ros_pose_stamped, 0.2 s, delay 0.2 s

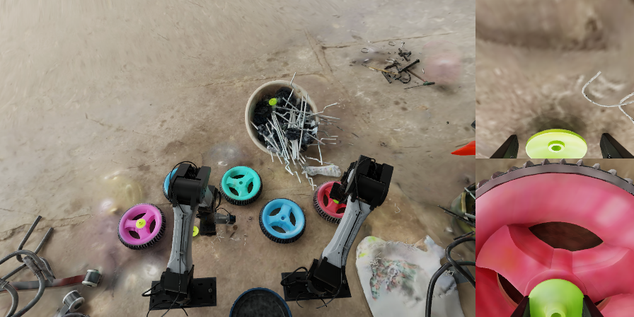R 361 -430 65, 16 -7 -98, -51 -86 -2, 42. L 286 150 14, -1 2 -100, -100 2 1, 70. Camera -130 34 1160, 56 -2 -83, -6 -100 -1
right_pose: {position: {x: 0.3615, y: -0.4304, z: 0.0651}, orientation: {x: 0.961, y: -0.263, z: 0.088, w: 0.013}}
right_gripper: {position: 0.0417}
left_pose: {position: {x: 0.2858, y: 0.1499, z: 0.0145}, orientation: {x: -0.701, y: 0.713, z: 0.009, w: 0.002}}
left_gripper: {position: 0.0697}

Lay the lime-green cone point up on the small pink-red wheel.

right_pose: {position: {x: 0.3625, y: -0.4315, z: 0.0651}, orientation: {x: 0.961, y: -0.261, z: 0.092, w: 0.013}}
right_gripper: {position: 0.0374}
left_pose: {position: {x: 0.2884, y: 0.1483, z: 0.0145}, orientation: {x: -0.702, y: 0.712, z: 0.004, w: -0.001}}
left_gripper: {position: 0.0705}
